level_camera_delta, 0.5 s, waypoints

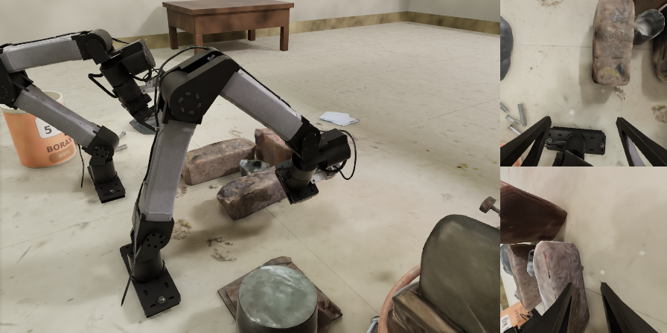R 103 510 777, -5 81 59, 40 56 -73, 40. L -281 393 959, 34 91 25, 55 2 -84, 92. Camera 568, 0 49 87, 100 0 0

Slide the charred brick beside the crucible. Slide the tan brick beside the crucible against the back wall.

R480405428479502479552 L500500500500500500501
